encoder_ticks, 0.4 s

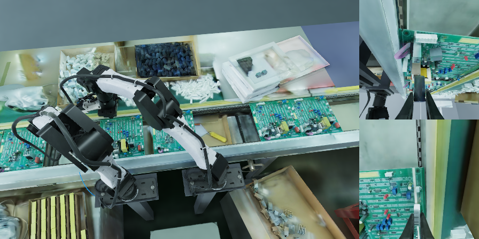R joints 50 139 122 -68 -3 -37, 311 221 283, 1 10 -99, 100 -5 0, 6. L joints 47 90 52 -72 25 -47, 166 237 315, 10 -52 -85, 99 16 1, 15. Camera -202 3 1106, 49 -7 -87, -12 -99 1
2612,3632,3433,1275,2016,1623,6,2586,3075,2635,1228,2334,1518,15

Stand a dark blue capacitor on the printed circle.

2614,3643,3442,1271,2018,1625,0,2586,3073,2635,1227,2334,1518,0
